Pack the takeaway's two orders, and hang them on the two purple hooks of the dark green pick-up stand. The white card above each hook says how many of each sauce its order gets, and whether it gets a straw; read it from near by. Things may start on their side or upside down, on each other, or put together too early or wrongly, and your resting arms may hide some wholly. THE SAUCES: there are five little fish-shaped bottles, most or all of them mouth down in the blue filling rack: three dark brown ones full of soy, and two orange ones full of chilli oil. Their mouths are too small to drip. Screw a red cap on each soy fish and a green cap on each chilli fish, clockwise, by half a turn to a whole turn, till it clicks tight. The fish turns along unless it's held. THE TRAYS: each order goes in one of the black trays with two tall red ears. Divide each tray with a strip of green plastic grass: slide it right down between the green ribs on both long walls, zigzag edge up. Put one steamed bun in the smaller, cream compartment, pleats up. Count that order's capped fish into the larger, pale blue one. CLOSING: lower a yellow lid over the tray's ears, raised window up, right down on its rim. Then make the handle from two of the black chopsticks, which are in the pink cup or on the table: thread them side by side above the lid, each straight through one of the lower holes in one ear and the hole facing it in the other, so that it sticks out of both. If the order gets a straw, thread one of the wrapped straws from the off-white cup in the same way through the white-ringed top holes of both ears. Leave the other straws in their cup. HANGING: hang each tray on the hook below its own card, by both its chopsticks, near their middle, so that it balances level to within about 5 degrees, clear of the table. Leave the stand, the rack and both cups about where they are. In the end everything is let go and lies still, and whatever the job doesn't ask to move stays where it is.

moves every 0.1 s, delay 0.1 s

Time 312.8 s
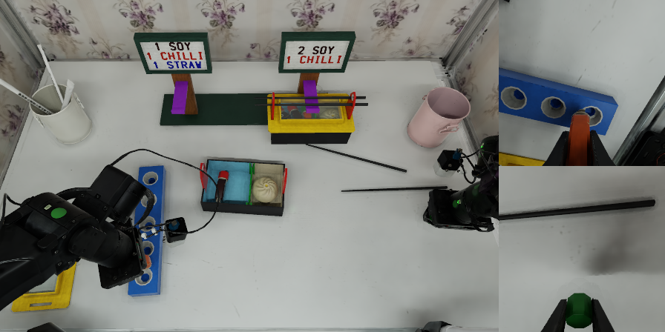C561 R588665313490595529600510501021 L451656291525597507541496409018

R408457527551465524500 L547467538510484442500
R407452528551460525500 L550464540510491441500
R406446528552457526500 L551458544512495440500
R406441526553454526500 L550453546514502442500
R405438522554452525500 L547450545515507445500
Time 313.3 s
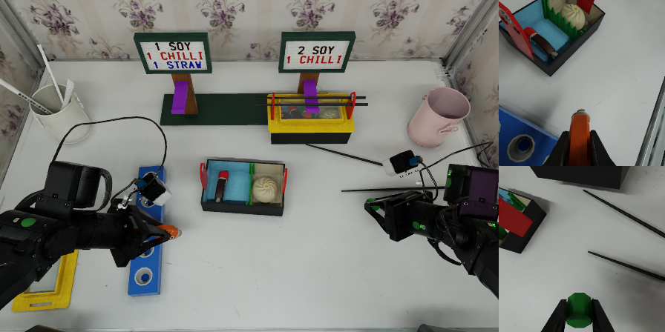C561 R554657319445561557582524552021 L465652303574563523551469419018

R406435519554450525500 L545446545517513449500
R407432516555448525500 L542441544520517453500
R409430511555447524500 L539439542522521459500
R410425508557447524500 L538439540524525463500
R423427505551456521500 L539441533524526471500
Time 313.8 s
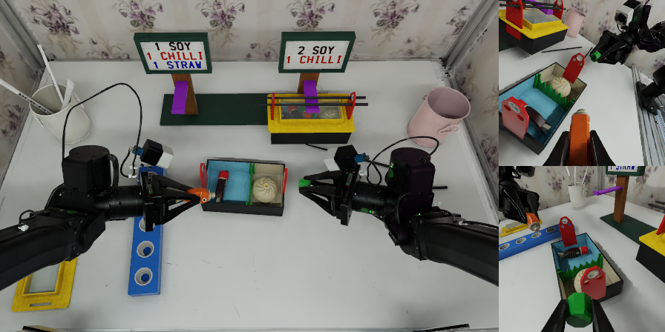C561 R519646326405517528529504596021 L477645319596520518526453416018

R437440497542466517500 L540442527526525477500
R461458491528479511500 L534451512523519484500
R475473491518488507500 L523462498518512491500
R488483494510494504500 L511473494513506495500
R493487497507497503500 L505481497510504497500
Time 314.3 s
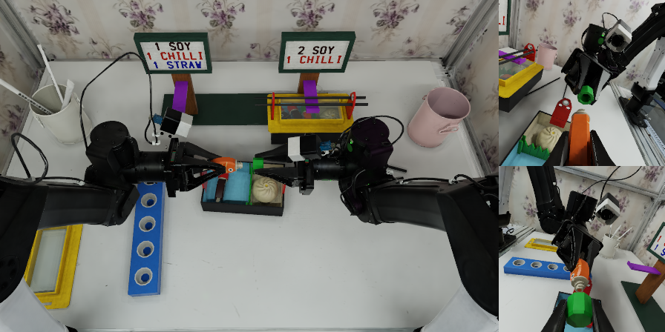C561 R503634326400500503503475597021 L489635326600500501501464407018

R494489498506497502500 L502484499508502497500
R495489499505498502500 L502485499508502497500
R495490499505498502500 L502486500508502498500
R495490499505498502500 L502487500508502498500
R495491498504498502500 L501490500506502499500
